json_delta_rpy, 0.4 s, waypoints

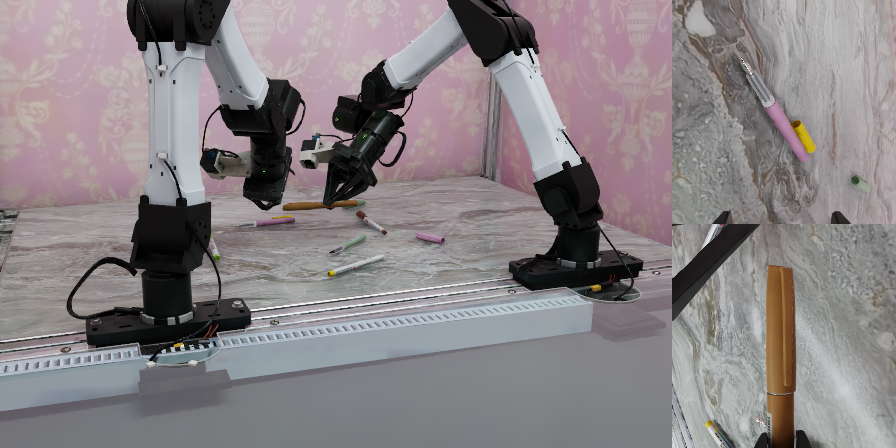R 311 -13 73, -24 66 -71, 56 -50 -66, 10. L 366 88 81, 72 -15 -68, 59 -38 71, 43. Camera -898 383 376, 91 -31 -26, -32 -95 0

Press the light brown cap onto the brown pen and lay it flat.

{"right": {"position": {"x": 9.3, "y": 2.4, "z": 5.9}, "rotation": {"roll": 1.7, "pitch": -3.5, "yaw": -0.6}, "grip": 0.00}, "left": {"position": {"x": -15.3, "y": 12.5, "z": 24.3}, "rotation": {"roll": -2.2, "pitch": 0.5, "yaw": -2.2}, "grip": 0.48}}
